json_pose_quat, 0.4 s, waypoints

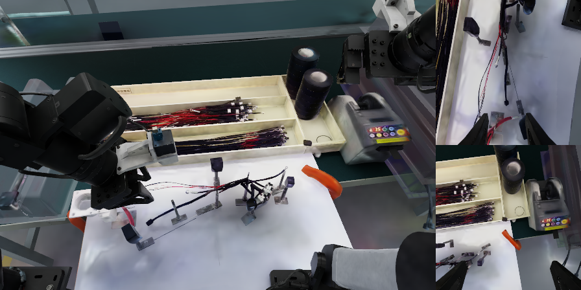R 275 -359 318, 49 -1 -87, -3 -100 0, 95. L 141 25 180, 11 -43 -89, -96 -27 1, 43. Camera -69 -106 596, 59 0 -81, 0 -100 0
{"right": {"position": [0.275, -0.359, 0.318], "rotation": [0.004, 0.967, -0.014, 0.254], "gripper": 0.095}, "left": {"position": [0.141, 0.025, 0.180], "rotation": [0.143, 0.776, -0.587, 0.181], "gripper": 0.043}}

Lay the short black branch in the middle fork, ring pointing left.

{"left": {"position": [0.141, 0.024, 0.182], "rotation": [0.140, 0.775, -0.589, 0.182], "gripper": 0.042}}
